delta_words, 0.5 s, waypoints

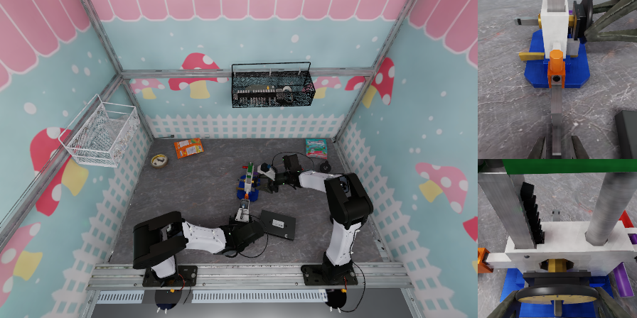R 98 802 504, -86 49 14, 16 0 99, 63. L 25 815 353, 16 50 85, 98 0 -18, 22. Camera 876, 0 78 63, 100 0 0

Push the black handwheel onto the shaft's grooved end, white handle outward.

R right 2 up 2 away 1 tipaway 0 open 22 L right 0 tipaway 0 close 1
